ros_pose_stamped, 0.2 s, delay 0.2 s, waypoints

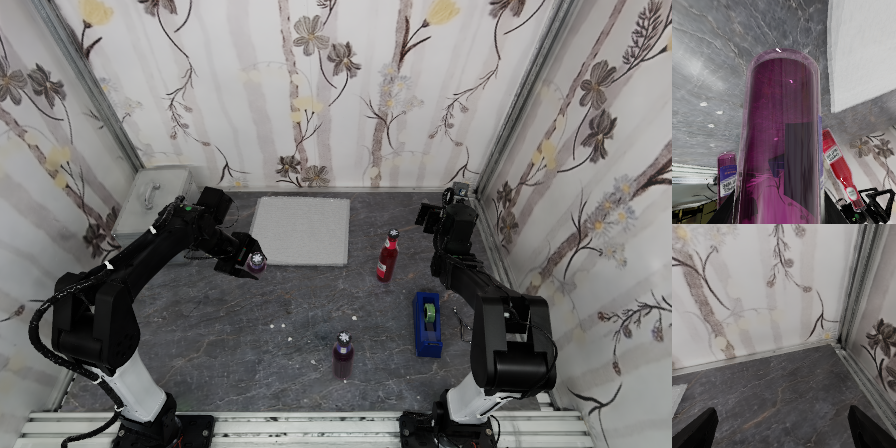R 485 -348 210, 95 -17 -26, -19 -98 -7, 94. L 336 130 151, 4 -56 -82, 90 -34 28, 49. Camera -125 -56 883, 63 -1 -77, 0 -100 1
right_pose: {position: {x: 0.4846, y: -0.3476, z: 0.2104}, orientation: {x: 0.786, y: -0.097, z: 0.609, w: 0.032}}
right_gripper: {position: 0.0944}
left_pose: {position: {x: 0.3362, y: 0.1299, z: 0.1508}, orientation: {x: 0.807, y: 0.510, z: -0.141, w: 0.261}}
left_gripper: {position: 0.0492}

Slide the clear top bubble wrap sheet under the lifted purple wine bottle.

right_pose: {position: {x: 0.5288, y: -0.3153, z: 0.2233}, orientation: {x: 0.837, y: -0.088, z: 0.540, w: 0.020}}
left_pose: {position: {x: 0.3527, y: 0.1345, z: 0.1627}, orientation: {x: 0.858, y: 0.428, z: -0.035, w: 0.283}}
left_gripper: {position: 0.0347}
